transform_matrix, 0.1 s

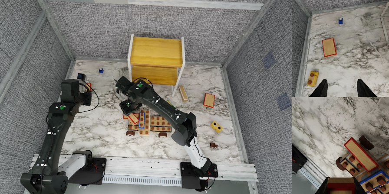R 249 98 182, -6 31 -95, 64 -72 -27, 31. L 311 314 253, 71 8 -70, -2 -99 -13, 45. Camera -91 0 981, 48 0 -88, 4 -100 2
right matrix: 0.768 0.637 -0.060 0.249 0.622 -0.721 0.305 0.098 0.151 -0.272 -0.950 0.182; gripper: 0.031
left matrix: 0.706 -0.018 0.708 0.311 -0.103 -0.992 0.078 0.314 0.701 -0.128 -0.702 0.253; gripper: 0.045

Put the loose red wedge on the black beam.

right matrix: 0.543 0.814 -0.208 0.216 0.837 -0.503 0.217 0.144 0.072 -0.292 -0.954 0.131; gripper: 0.000
left matrix: 0.817 0.070 0.572 0.282 0.053 -0.997 0.047 0.330 0.574 -0.008 -0.819 0.240; gripper: 0.046
